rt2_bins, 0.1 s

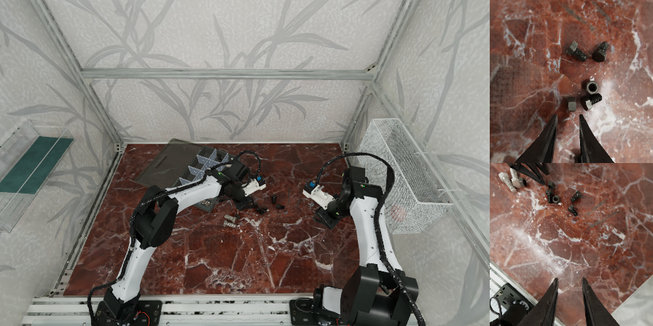R 258 -311 154, 27 27 -93, 69 -72 -1, 31. L 379 -85 31, 12 -50 -85, -90 -42 12, 28. Camera -118 -62 888, 64 0 -77, 0 -100 0

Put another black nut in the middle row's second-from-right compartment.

0 128 128 128 128 128 128 170 128 127 126 128 128 128 175
